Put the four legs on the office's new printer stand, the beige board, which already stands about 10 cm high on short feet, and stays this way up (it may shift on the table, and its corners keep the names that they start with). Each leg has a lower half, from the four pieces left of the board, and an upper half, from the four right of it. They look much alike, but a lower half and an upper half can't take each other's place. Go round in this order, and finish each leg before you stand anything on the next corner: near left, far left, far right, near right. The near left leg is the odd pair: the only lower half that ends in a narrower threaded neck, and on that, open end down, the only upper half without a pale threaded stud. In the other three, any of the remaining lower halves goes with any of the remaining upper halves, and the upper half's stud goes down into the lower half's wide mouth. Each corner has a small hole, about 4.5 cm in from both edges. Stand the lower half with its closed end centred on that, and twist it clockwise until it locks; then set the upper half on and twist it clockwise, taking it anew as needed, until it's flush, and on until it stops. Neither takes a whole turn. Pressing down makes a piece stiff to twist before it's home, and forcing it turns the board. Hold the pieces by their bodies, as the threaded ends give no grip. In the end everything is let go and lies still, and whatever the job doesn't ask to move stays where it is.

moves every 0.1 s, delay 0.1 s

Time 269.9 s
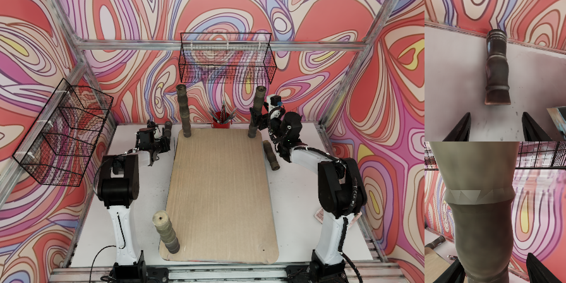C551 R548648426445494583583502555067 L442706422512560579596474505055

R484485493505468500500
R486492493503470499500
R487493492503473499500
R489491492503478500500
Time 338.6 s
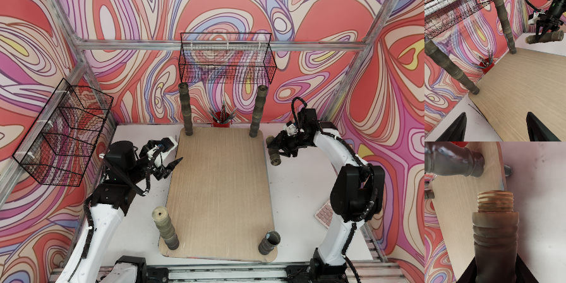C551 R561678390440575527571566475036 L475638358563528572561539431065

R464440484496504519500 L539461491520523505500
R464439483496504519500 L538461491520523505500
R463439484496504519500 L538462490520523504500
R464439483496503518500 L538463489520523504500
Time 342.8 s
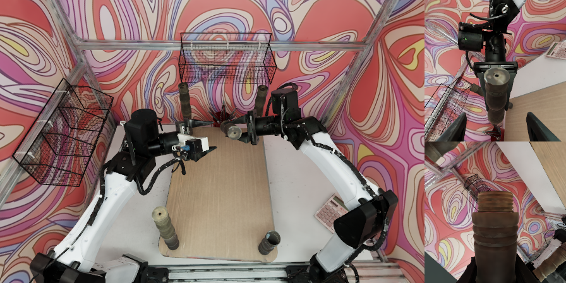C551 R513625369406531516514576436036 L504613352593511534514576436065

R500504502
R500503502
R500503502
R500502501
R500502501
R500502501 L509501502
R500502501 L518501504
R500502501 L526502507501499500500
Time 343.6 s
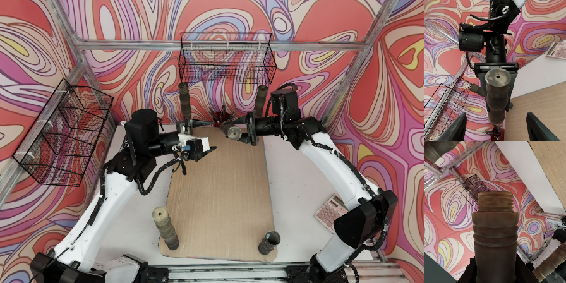C551 R513626369406532516515576436036 L506614352593512534513576436065

R500502501 L527502510
L522500511502497499500
L517497511502497498500
L513495509502498498500
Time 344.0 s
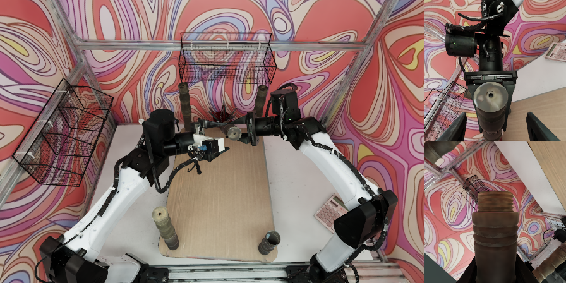C551 R513626370407532516515576436036 L514616354593513533512576436065

L512494508502498498500
L511494506
L507495504
L506496504
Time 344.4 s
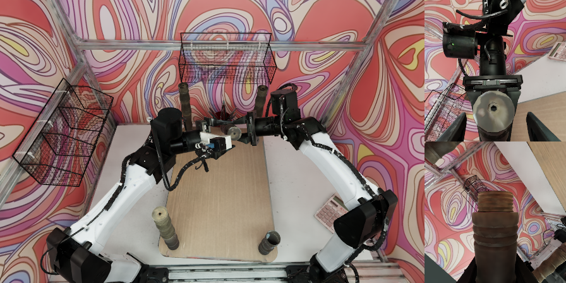C551 R513626370407532516515576436036 L518616356593513534513576436065

L507496504
L509496504
L509496504
L505496503
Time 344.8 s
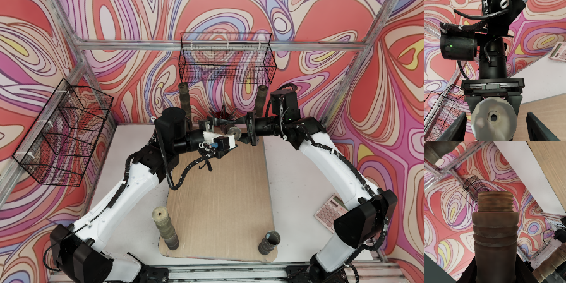C551 R513626370407532516515576436036 L520616356593513534513576436065

L503495502
L501495501501500498494
L501495501501500498494
L501495501501500498488
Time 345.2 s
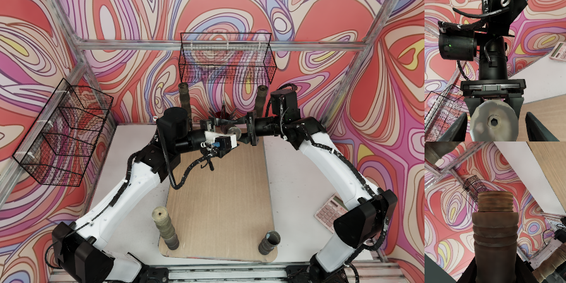C551 R513626370407532516515576436036 L520616357593513535513576436062

L501495501501500498488
L501496501501500499488
L501497501501500499488
L501498500501500499488
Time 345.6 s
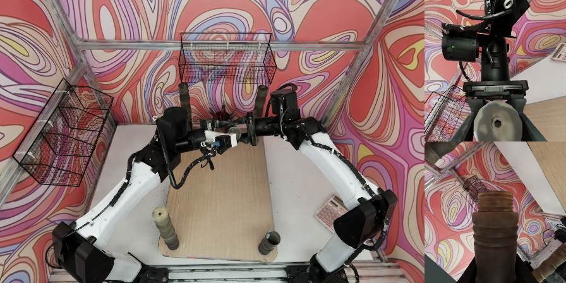C551 R513626370407532516515576436036 L521615357593512535514576437042

L500499500500500500488
L500499500501500500488
L500499500501500500494
L500499500501500500494
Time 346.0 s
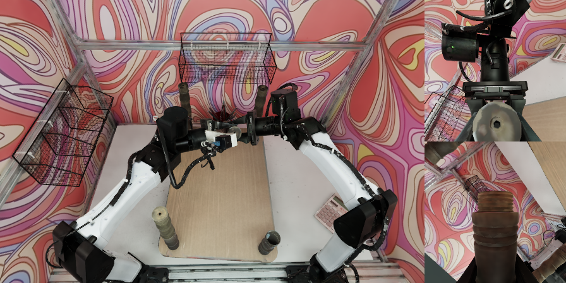C551 R513626370407532517514576437036 L521615357593512535514576437039

L500499500501500500494
L500499500501500500504
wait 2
R500501499499500499530
R500501499499500499530
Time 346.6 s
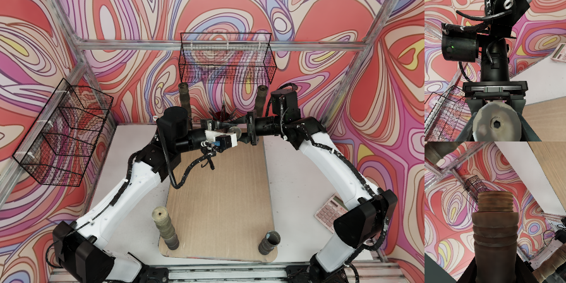C551 R513626370407532517514576436047 L521615357593512535514576437039

R500501500499500499518
hold
R500497500
R500495500
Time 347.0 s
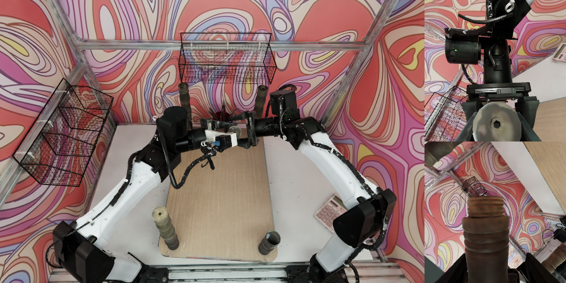C551 R513628370407533516515574435065 L521615357593511535514577437039

R511490498
R522486496
R534484493 L501501494494497501500
R542481490503500500500 L503501489488494502500
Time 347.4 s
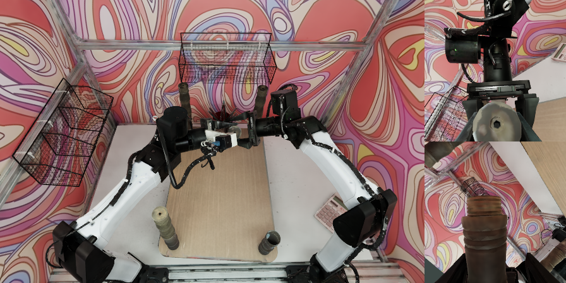C551 R515628370407534516516574435065 L521615357593511535514577438039

R543483485509499496500 L504501484482491502500
R540487481515498491500 L502500482478488503500
R537497481519498487500 L498500481476486503500
R537507484520499483500 L496501481474485503500
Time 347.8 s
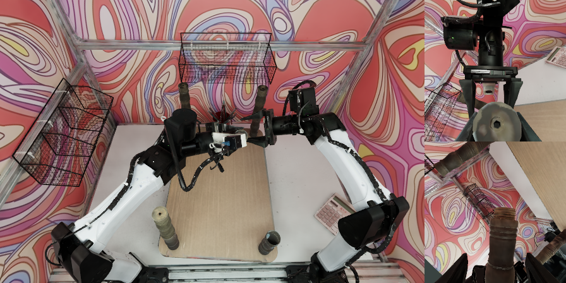C551 R528626370410539520519577440065 L525615353590519538516568429039

R539515489520500481500 L495504481473484503500
R540524492519500479500 L495506481473483504500
R540530494517500478500 L495508481473483504500
R539531495517499477500 L494510482473483504500
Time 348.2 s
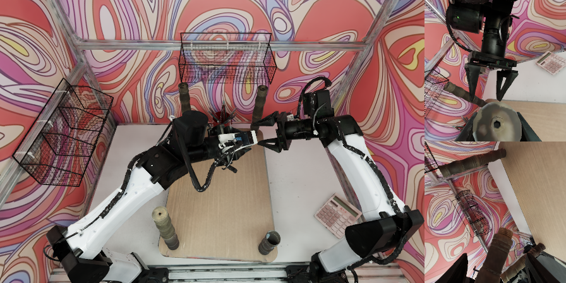C551 R540630368419550530536583458065 L528613345584531544525550417039

R538530494517499477500 L495514484472482504500
R539528495518498477500 L497519485471482505500
R539527495518498477500 L498522485471482506500
R540526497518498477500 L497522484472481506500
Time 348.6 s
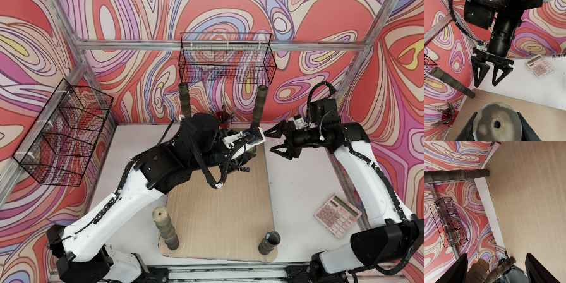C551 R550640367430561538554579472065 L530612338578542546535531412039

R540527498518498476500 L496521483473481506500
R539525500518498476500 L495520482473481506500
R539523502519498476500 L494520482473481506500
R539522503519498476500 L494521481473480506500
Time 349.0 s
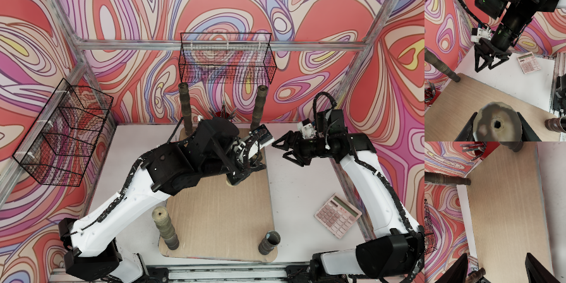C551 R561649365444570545572568484065 L532613332571554545547512412039

R540521504520498476500 L492521487480485506500
R540520505520497476500 L490519494486489506500
R540519506520497476500 L488517500492492505500
R540518507519497475500 L491512502495494504500
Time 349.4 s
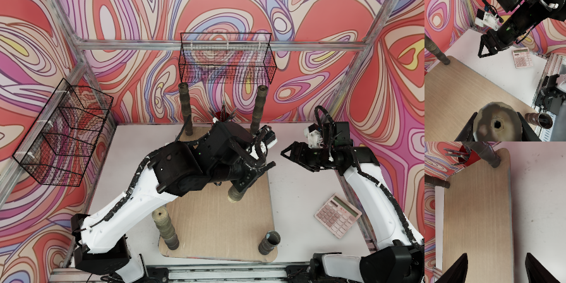C551 R573658365459573554586551496065 L532616328565562543555500416039

R540518507519497475500 L493510502497495503500
R540517507519498475500 L493509502497496503500
R529509506515498482500 L495508501498498503500
R527505507515499483500 L496507501498499503500
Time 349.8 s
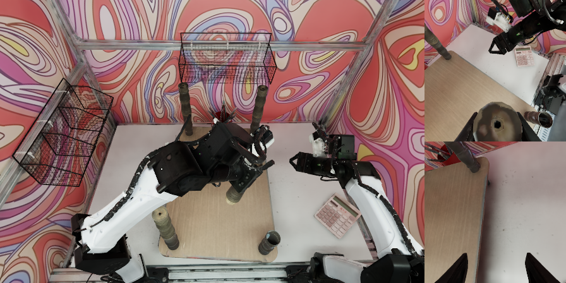C551 R583667365473574562595531504065 L531617328563564544558499418039

R525503508515499484500 L498505500
R526507505514499485500 L499503500
R519503504511500489500
R517500505510500490500
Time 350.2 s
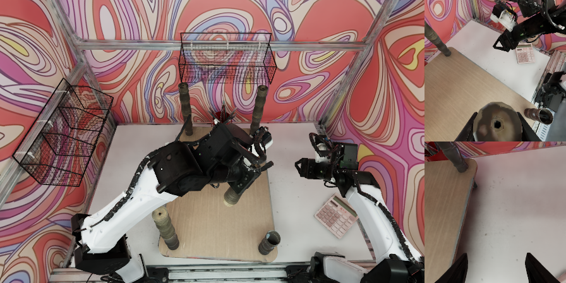C551 R589670365481571568598517509065 L530618328562565543558499418039

R515499505510500491500
R515501503509501492500
R514502502508501493500
R513500503507501494500
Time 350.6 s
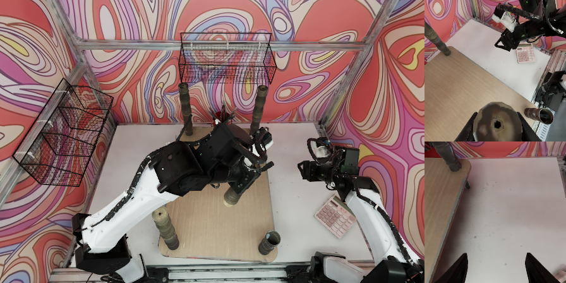C551 R592672366486568572599508512065 L530619328562566543558499418039

R513500503507501494500
R513500502507502495500 L500498500
R511501501507502495500 L500498500
R509498501506502497500
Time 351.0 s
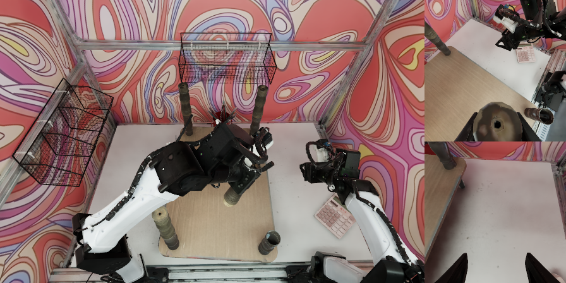C551 R595673366488567573599503513065 L530619328562566543558499418039

R507496502505502498500
R506495502505502499500
R505496501504502500500
R505496501504502500500 L500498500
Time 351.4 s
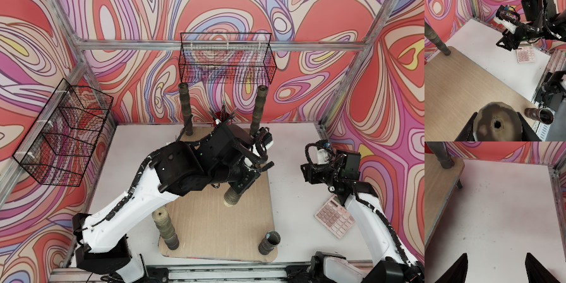C551 R595673366490566575599500513065 L530619328562566543558499418039

R505497500503502501500
R503497500503502501500
hold
hold
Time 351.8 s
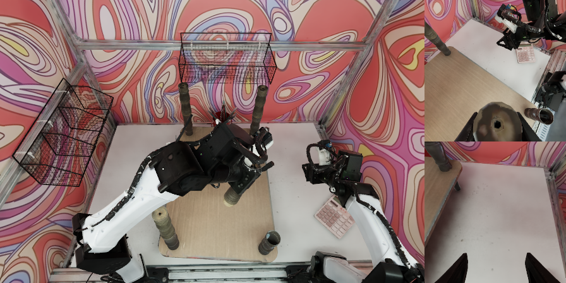C551 R597673367491564577599500512065 L530618328562566543558499418039

hold
hold
hold
hold
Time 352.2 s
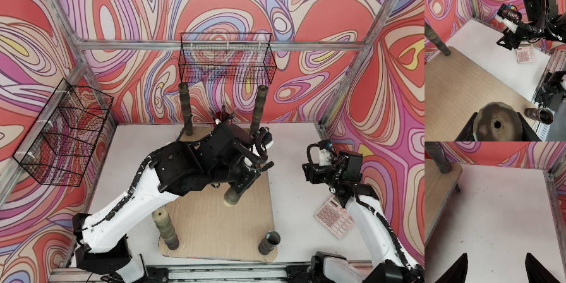C551 R597672367491563577599500511065 L530618328562566543558499418039

L505498491502495498500
L510496481503489498500
L514495472505484496500
L515495469505479494500
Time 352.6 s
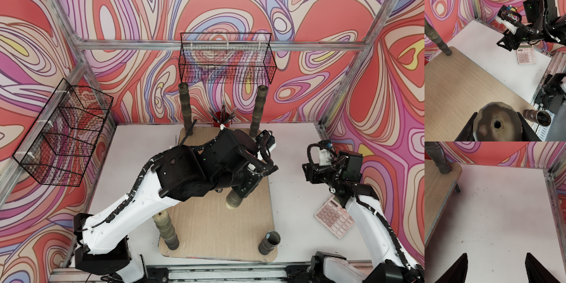C551 R597672367491563577599500511065 L532618324561565546560501420039

L513497474507475493500
L513499478509472492500
L513501479511472491500
L512500480513472489500
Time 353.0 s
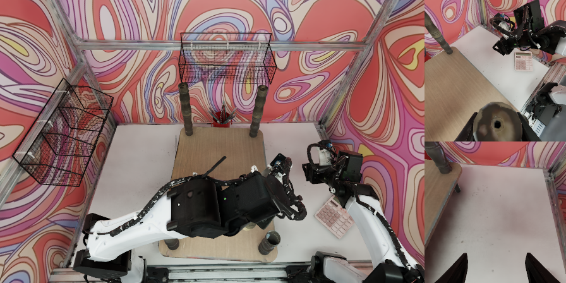C551 R597672367491563577599500511065 L540617309555557561574501432039

L511498483516473488500
L512497485517474487500
L510497490518474487500
L508497492518475487500
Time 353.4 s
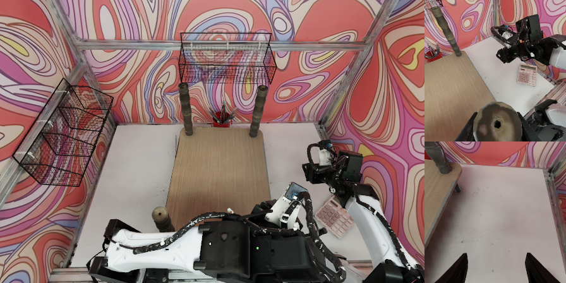C551 R597672367491563577599500511065 L546618302548545576584501446039

L500501498516478490500
L494505501515481494500
L489505504512486498500
L489505503510491501500
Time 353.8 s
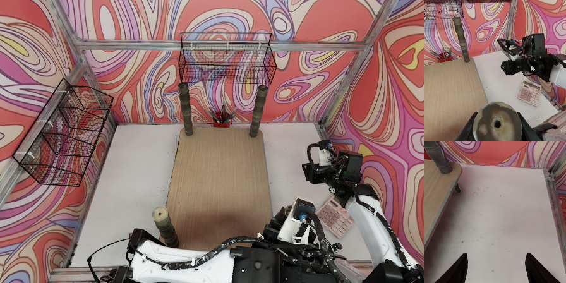C551 R597672367491563577599501511065 L549620300536530588593494464039

L491506501508495503500
L492509500507497505500
L493509499506498504500
L491505499505498502500
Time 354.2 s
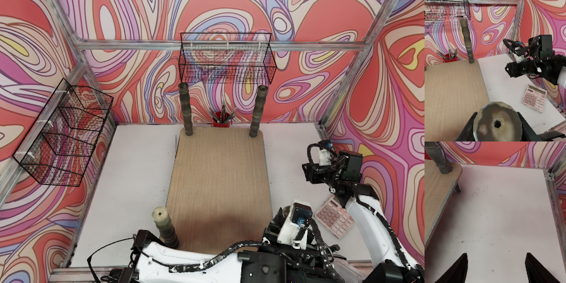C551 R597672367491563577599501511065 L550624301533528590594496467039

L490504499505498501500
L491508498504499502500
L493511498503499503500
L495512497503500503500
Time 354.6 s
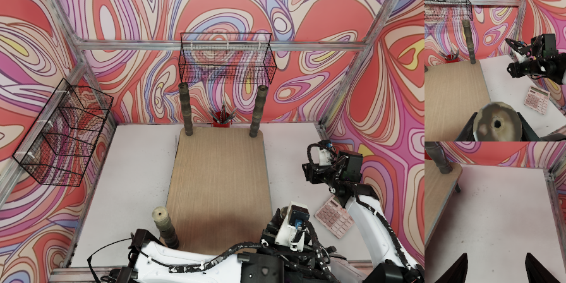C551 R597672367491563577599501511065 L548625301532526591595496468039

L496511497502500502500
L497510497501500502500
L498512495500501504500
L499514495499502505500
